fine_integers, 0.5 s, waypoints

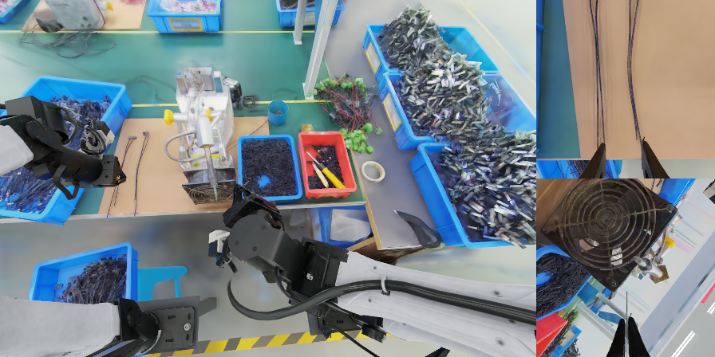R 244 20 149, 87 35 -35, 7 62 78, 1. L 332 332 69, 26 -1 -96, -2 -100 1, 30. Camera 59 -7 565, 45 -8 -89, -9 -100 4
24406,1977,14905,6108,19493,8949,137,33165,33164,6872,31027,-357,4179,2998

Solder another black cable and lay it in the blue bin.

24403,1996,14913,6092,19491,8935,0,40501,32593,6556,30975,62,4587,3034
